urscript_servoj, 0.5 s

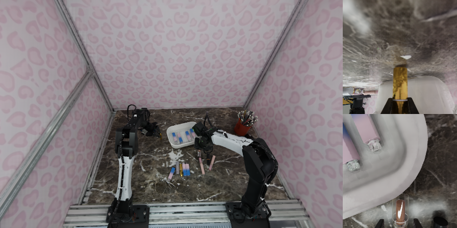R joints 31 107 73 -42 7 40, 348 -119 52, 24 2 -97, -16 -99 -6, 34. L joints -6 142 121 -74 39 -76, 449 153 48, -14 -62 -77, 96 -29 6, 17. Camera -90 77 893, 66 -1 -75, -2 -100 -1
servoj([0.5396, 1.8760, 1.2808, -0.7401, 0.1145, 0.6961]) # right
rq_move(164) # right
servoj([-0.1077, 2.4767, 2.1061, -1.2872, 0.6832, -1.3199]) # left
rq_move(209) # left

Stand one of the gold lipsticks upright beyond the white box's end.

rq_move(160) # right
servoj([-0.1013, 2.4830, 2.1075, -1.3280, 0.6944, -1.3372]) # left
rq_move(224) # left
